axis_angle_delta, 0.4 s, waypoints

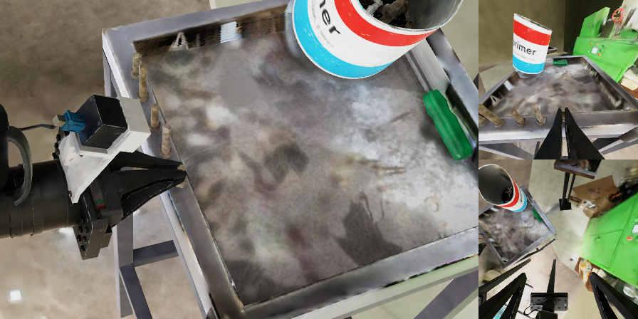R 276 -270 302, 48 0 -88, 2 -100 1, 95. L 310 92 60, 57 -80 -18, -81 -59 2, 6. Camera -7 16 692, 49 3 -87, 27 -96 12

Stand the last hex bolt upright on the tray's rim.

right position: 0.0 0.0 0.0
left position: 0.0 0.0 -0.2; rotation: 0.36 0.93 0.00 1.2; gripper: 2.4
